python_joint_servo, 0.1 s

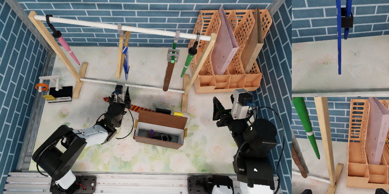R joints -4 44 48 -20 -14 -3, 296 -291 328, 95 15 -26, 16 -99 -1, 61. L joints -36 108 41 56 -27 -5, 426 92 129, 98 -14 -17, -14 -99 -2, 36. Camera 53 -17 922, 38 0 -92, 1 -100 0
right.servo_j([-0.072, 0.762, 0.830, -0.352, -0.242, -0.058])
right.gripper.move(0.061)
left.servo_j([-0.621, 1.890, 0.710, 0.970, -0.478, -0.084])
left.gripper.move(0.036)

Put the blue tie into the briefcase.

right.servo_j([-0.079, 0.751, 0.819, -0.336, -0.252, -0.061])
right.gripper.move(0.062)
left.servo_j([-0.572, 1.995, 0.863, 0.931, -0.401, -0.056])
